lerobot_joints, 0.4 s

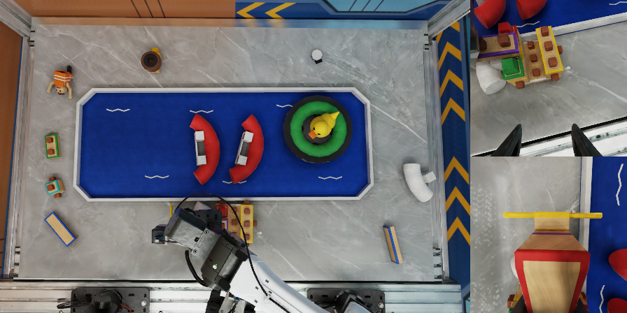R joints 60 109 85 -49 -4 -30, 207 70 89, 9 30 -95, 100 -1 9, 31. L joints -96 96 65 -53 -41 -80, 80 -15 100, 64 -13 -76, -22 -98 -1, 52. Camera 301 -10 860, 10 -1 -100, 1 -100 1
{"right_j1.pos": 59.5, "right_j2.pos": 109.3, "right_j3.pos": 84.8, "right_j4.pos": -48.6, "right_j5.pos": -4.3, "right_j6.pos": -30.1, "right_grip.pos": 33, "left_j1.pos": -95.7, "left_j2.pos": 96.5, "left_j3.pos": 64.8, "left_j4.pos": -52.8, "left_j5.pos": -40.6, "left_j6.pos": -80.1, "left_grip.pos": 56}

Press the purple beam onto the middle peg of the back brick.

{"right_j1.pos": 59.4, "right_j2.pos": 111.1, "right_j3.pos": 83.2, "right_j4.pos": -46.9, "right_j5.pos": -4.6, "right_j6.pos": -30.1, "right_grip.pos": 0, "left_j1.pos": -95.7, "left_j2.pos": 96.5, "left_j3.pos": 64.8, "left_j4.pos": -52.8, "left_j5.pos": -40.6, "left_j6.pos": -80.1, "left_grip.pos": 57}
